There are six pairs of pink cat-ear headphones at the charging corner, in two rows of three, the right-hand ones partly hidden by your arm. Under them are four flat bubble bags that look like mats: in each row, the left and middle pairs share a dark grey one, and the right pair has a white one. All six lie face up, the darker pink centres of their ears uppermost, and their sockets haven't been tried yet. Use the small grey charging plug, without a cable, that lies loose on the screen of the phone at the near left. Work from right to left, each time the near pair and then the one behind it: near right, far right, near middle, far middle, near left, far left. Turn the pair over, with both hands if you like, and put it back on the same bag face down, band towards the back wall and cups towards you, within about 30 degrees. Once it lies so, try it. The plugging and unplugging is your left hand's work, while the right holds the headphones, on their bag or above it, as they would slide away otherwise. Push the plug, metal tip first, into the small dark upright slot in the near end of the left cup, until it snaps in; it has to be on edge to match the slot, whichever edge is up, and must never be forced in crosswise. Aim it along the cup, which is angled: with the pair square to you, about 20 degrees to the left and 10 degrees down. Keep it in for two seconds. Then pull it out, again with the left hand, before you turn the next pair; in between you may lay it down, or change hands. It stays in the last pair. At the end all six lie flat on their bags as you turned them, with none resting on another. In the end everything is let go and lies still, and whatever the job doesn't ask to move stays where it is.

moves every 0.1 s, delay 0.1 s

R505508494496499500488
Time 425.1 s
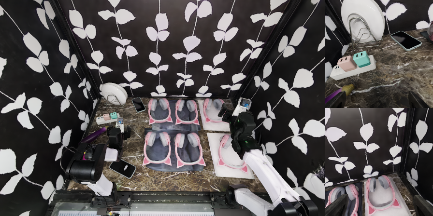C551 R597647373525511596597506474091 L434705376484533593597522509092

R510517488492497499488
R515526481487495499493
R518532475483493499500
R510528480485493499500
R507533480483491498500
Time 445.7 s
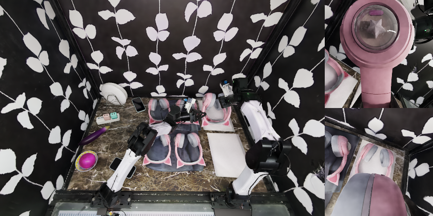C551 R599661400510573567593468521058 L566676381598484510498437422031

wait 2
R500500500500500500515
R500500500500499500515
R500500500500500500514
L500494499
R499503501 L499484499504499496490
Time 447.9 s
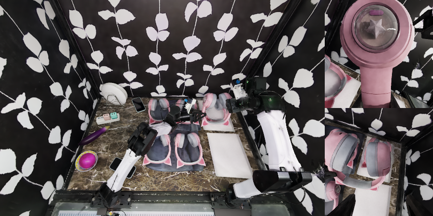C551 R596641373509574567596475514074 L566676380598483509500452412031

R505527472491515508500 L501505500543493505490
R506525473492516508500 L500505501550492506490
R506525473492517509500 L500505501557491506490
R507528470492517509500 L500505501566490507490
R507525471492517509500 L501505500571489507490
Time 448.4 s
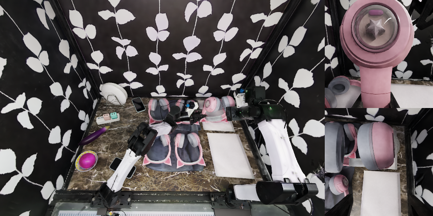C551 R597650361511580559599487499078 L566677381598483507510515402031

R506518480494512506500 L501505500574489508490
R506512487495509503500 L501505500575488508490
R505509493496506501500 L501505500575488508490
R505509494495505500500 L501505500574488508490
R505516499495504500500 L501506500567489507490
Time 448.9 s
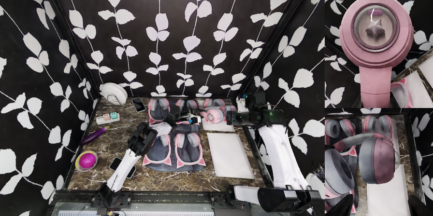C551 R597653357511581557599492491078 L565678384599485506516587453031

R505521503495503500500 L501506501558491506490
R504524506496503499500 L501506501547492506490
R504518510498502499500 L501508501537494505490
R504514512 L501508501528495505490
R504512512 L501508501521497504490
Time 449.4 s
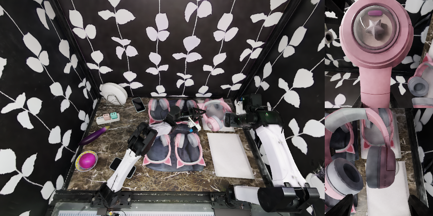C551 R598658357512583554599492490078 L565677385599485506514599510031

R504514512 L501508501516497504490
R503515511 L501508501513498503490
R503515511 L501508500512498503490
R504514510 L501508501510498503490
R503511508 L501508501506499503490
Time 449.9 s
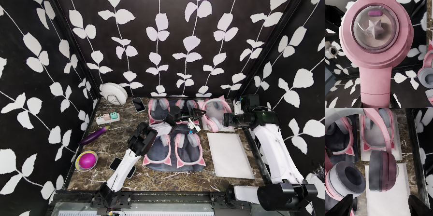C551 R598661360512583555599492490078 L565676385599486506512594533031

R503508506 L501508501502500503490
R503507505 L501508501
R503507504 L501509501498500502490
R503507504 L502508500497501502490
R503507503 L502508500497501502490
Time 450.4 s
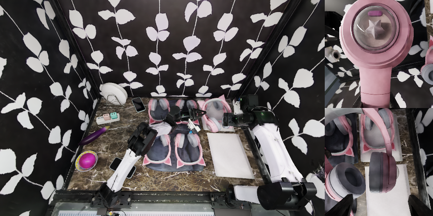C551 R598663361512583554599492490078 L565676385599486506511592539031

R503505502 L501508501497500502490
R502502500 L501507501497500502490
L501506500497500501490
L501505500
L500504500
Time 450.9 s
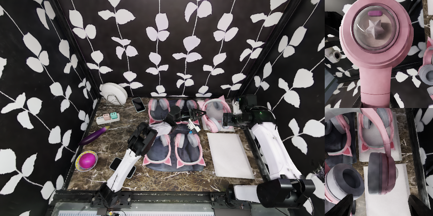C551 R599664362513583553599491489078 L565677385599487506509592537031

L500504501
L500504501
L500503500
L500503500
L500503500
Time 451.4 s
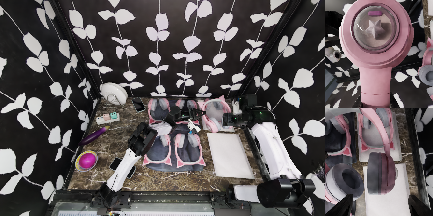C551 R599664362513583553599491489078 L565677385599487506510593536031

L500503501
L500503501
L500503501
L500503501
L500503500
L500503500
L500503500
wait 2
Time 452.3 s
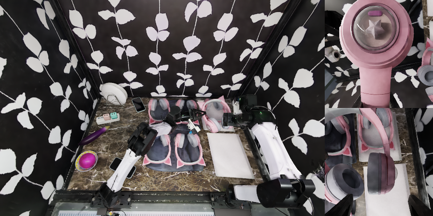C551 R599664362513583553599491489078 L565677385599488507509593536031

hold
R502507504
R504514507499499501500
R505525515
R504529520
R500524520501497501500
R501519520502497501500
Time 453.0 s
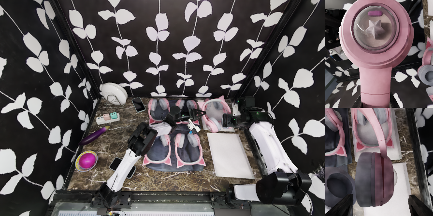C551 R601672364514585550599491487078 L565677385599487507510593536031

R502513519504497501500
R503513518503497501500
R501513515502496500500
R499508512502496500500
R498507510502496500500
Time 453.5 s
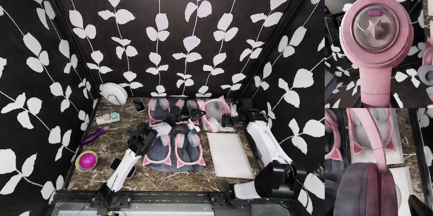C551 R603679369514585551599492486078 L565677385599487507510593536031

R498506510501497500500
R498509510500497500500
R498510509500497500500
R498509508500497500500
R498508508501497500500
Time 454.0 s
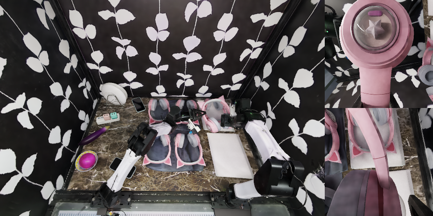C551 R604681371514584552599492486078 L565677385599487507510593536031

R498506507501497500491
R498505505500497500491
R498503504500497500495
R498503504500497500500
R498502503500497500500
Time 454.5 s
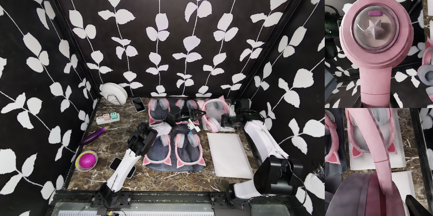C551 R604682372514584552599492487070 L565677385599487507510593536031

R498502503500497500500
R498502503
R499501502
hold
hold
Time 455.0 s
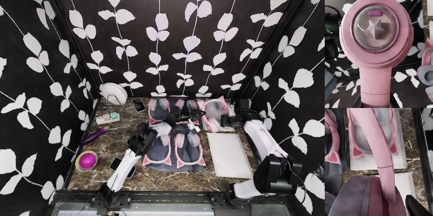C551 R603683372513584553599492489070 L565677385599487507509593536031

hold
hold
R500499500500500500460
R500499500500500500460
R500499500500500500460
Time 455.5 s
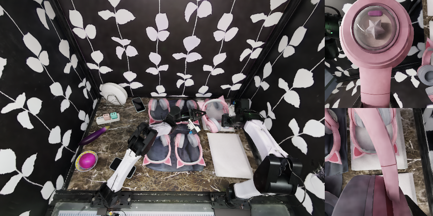C551 R603683373512584553599493489059 L565677385599487507509593536031

R500500499500500500460
R500500499500500500460
R500500500
hold
L500500500500501501532
L500499500500501501532
L500500500500501501528
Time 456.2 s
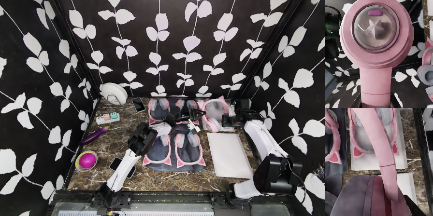C551 R603683373512584553599493490058 L565677385599487507510593537060

hold
L501501499
L501501499
hold
L486503498
L472504497
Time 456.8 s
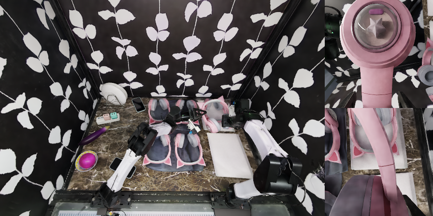C551 R603683372512584552599493490057 L565678385599487506510593536062

L459506495
L451496495502499498500
R500498501 L450486494503499496500
R500498501 L466480493504500495500
R500498501 L471481486498496495500
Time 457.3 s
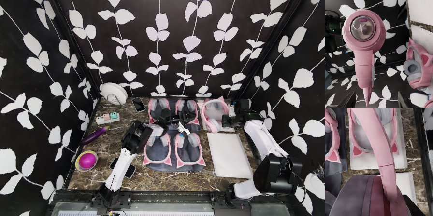C551 R603683372512585552599492490057 L548685385599491509505595532062

R500498501 L470486481492491496500
R505503488496502501490 L467491477486486497467
R511509476492504502490 L468487482484482496467
R515514463488506503490 L472486488486482496482
R515517454485506503490 L476488491487483496500
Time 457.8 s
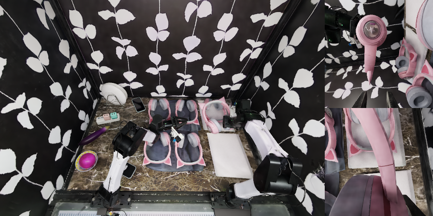C551 R607686369513587547599492486057 L536687377597496524501599516030

R513515452485505504490 L479491492487484496500
R511513452485504504490 L479494492487485497500
R511515451485504505490 L479495491487485497500
R511516450484503505490 L479495491487485497500
R505512461487501504490 L484496493490488497500
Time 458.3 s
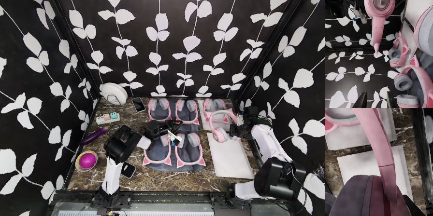C551 R614691354514594532597493477057 L529687373592500539500600502030

R505512461486501504490 L484499493489489498500
R505513459486501504490 L482501492488488498500
R509516451484502505490 L479503489486487499500
R505512459486501504490 L484500492489490499500
R504512460486500504490 L483500491488488498500
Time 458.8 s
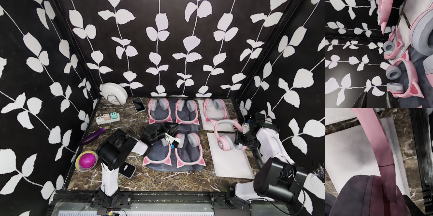C551 R620698339512598516595493470057 L522688368586506551501599487030

R505513459486500504490 L479504490486487499500
R506515456485500504490 L478507487485487499500
R504522459486500504490 L475506486484485499500
R501529466487499504490 L471508485481482499500
R497532475490498503490 L467512482478480499500
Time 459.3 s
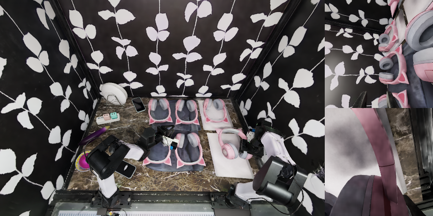C551 R624703329509599505594493466057 L516689364579514560503596474030

R498532484493497502490 L465514482477479500500
R498521491495497501490 L464516483476478500500
R498512494496497501490 L463521482475478501500
R498504494496497501490 L462524481475478501500
R497503492496497502490 L461526479474478502500
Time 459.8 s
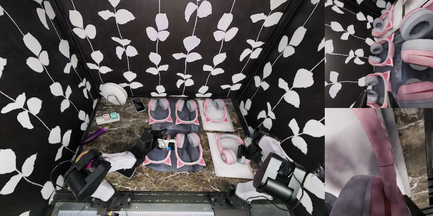C551 R624712326509600502594492466057 L504690355563531571513586451030

R496503490495497502490 L460527478474478502500
R495503489494497502490 L460527477474478502500
R495503489494498502490 L460527477474478502500
R495503491495499502490 L460527476474478502500
R496502493496499502490 L461523476475478502500
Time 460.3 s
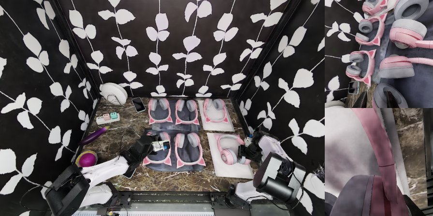C551 R624712325509600500595492468057 L492696347545553572526569433030

R497501495 L463517477476478501500
R498501497 L464513478477478501500
L464513477477479501500
L463515476477479501500
L462515475477478501500
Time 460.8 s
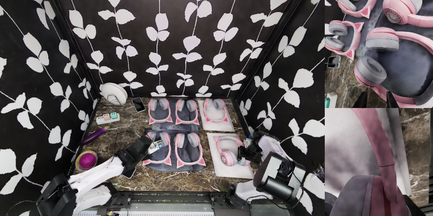C551 R623713324507600498595492469057 L481700338528573563542550424030

L462514475477478501500
L464512474477479501500
L465511473477480500500
L467511472477480500500
L468512471477481500500
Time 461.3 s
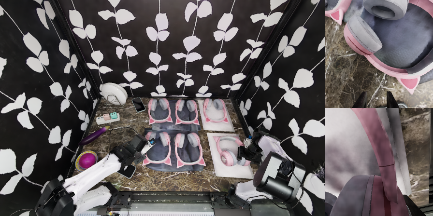C551 R623713324507600498595492469057 L468703331512588546561531427030

L469511470477481500500
L469512470477481500500
L471512470477482500500
L480509476482487500500
L483507478484489499500
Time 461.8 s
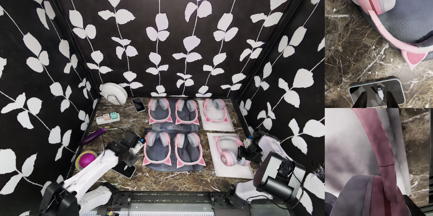C551 R623713324507600498595492469057 L458706324503596527576515437030

L486505481486491499500
L485505482486491499500
L489504484488493500500
L491503485490494500500
L492503487491495500500
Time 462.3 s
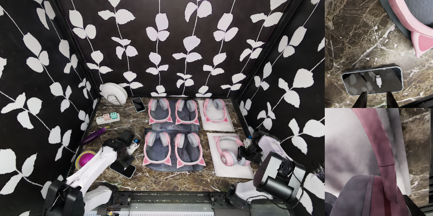C551 R623713324507600498595492469057 L452707319501599512583506445030

L492503488492495499500
L492503488492495500500
L492502488492495500500
L494502488492496500500
L496501490494497500500
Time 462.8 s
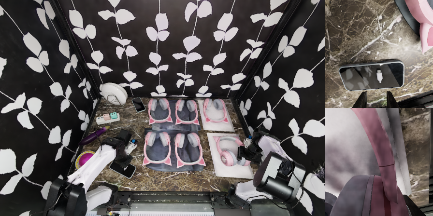C551 R623713324507600498595492469057 L450708317501600507587503450030

L498500492496499499500
L499500493497500499500
L499500494497500500500
L500500494497500500500
L499500495
